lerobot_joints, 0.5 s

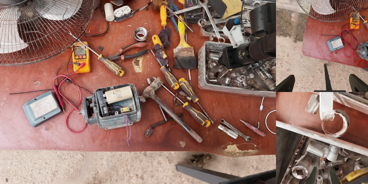R joints -4 111 73 -37 -2 -7, 411 -331 41, 28 1 -96, 6 -100 1, 19. L joints 13 77 97 -84 6 12, 272 358 306, 44 1 -90, 1 -100 0, 92. Camera 191 70 573, 28 -15 -95, -18 -98 10
{"right_j1.pos": -3.8, "right_j2.pos": 110.6, "right_j3.pos": 73.4, "right_j4.pos": -36.8, "right_j5.pos": -1.9, "right_j6.pos": -7.1, "right_grip.pos": 21, "left_j1.pos": 13.3, "left_j2.pos": 77.1, "left_j3.pos": 97.3, "left_j4.pos": -84.4, "left_j5.pos": 5.7, "left_j6.pos": 11.7, "left_grip.pos": 100}

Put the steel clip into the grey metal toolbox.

{"right_j1.pos": -4.4, "right_j2.pos": 98.3, "right_j3.pos": 82.9, "right_j4.pos": -55.0, "right_j5.pos": -2.1, "right_j6.pos": -7.6, "right_grip.pos": 65, "left_j1.pos": 13.3, "left_j2.pos": 77.1, "left_j3.pos": 97.3, "left_j4.pos": -84.4, "left_j5.pos": 5.7, "left_j6.pos": 11.7, "left_grip.pos": 100}
